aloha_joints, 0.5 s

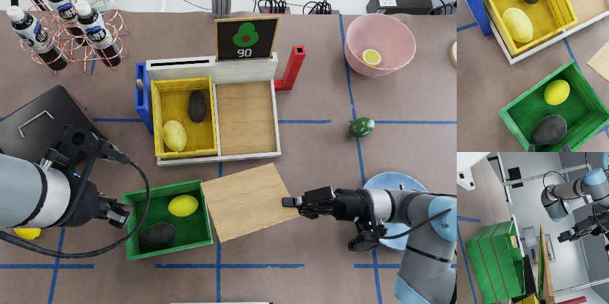R joints 25 -83 98 -145 256 121, 335 -157 130, 3 100 5, 26 -6 96, 5. L joints -28 -111 -134 -80 -108 -50, 311 180 242, 8 -18 -98, -42 -90 14, 31. Camera 229 -12 786, 33 -2 -95, -1 -100 2
[-0.494, -1.942, -2.331, -1.396, -1.883, -0.865, 0.35, 0.442, -1.448, 1.713, -2.528, 4.461, 2.116, 0.05]

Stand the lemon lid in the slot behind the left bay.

[-0.639, -1.959, -2.471, -1.516, -1.977, -2.046, 0.34, 0.573, -1.145, 1.409, -1.975, 4.290, 3.276, 0.00]
